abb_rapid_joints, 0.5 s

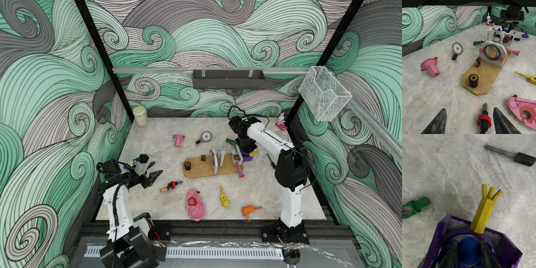R joints 25 119 104 -74 20 86, 390 -180 115, 17 -30 -94, -87 -50 0, 26. L joints 34 53 36 -47 66 61, 231 273 193, 65 -67 -36, -71 -70 1, 58. Camera -132 66 861, 65 1 -76, 1 -100 0
T_ROB_R: MoveAbsJ [24.9,119.0,104.4,-74.1,19.9,85.5], vmax, fine, tool0;
T_ROB_R: g_MoveTo 26.5;
T_ROB_L: MoveAbsJ [33.6,53.0,36.2,-47.2,66.4,61.4], vmax, fine, tool0;
T_ROB_L: g_MoveTo 58.2;

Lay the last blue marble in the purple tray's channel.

T_ROB_R: MoveAbsJ [24.9,118.8,103.8,-73.7,19.9,85.5], vmax, fine, tool0;
T_ROB_R: g_MoveTo 41.5;
T_ROB_L: g_MoveTo 58.9;
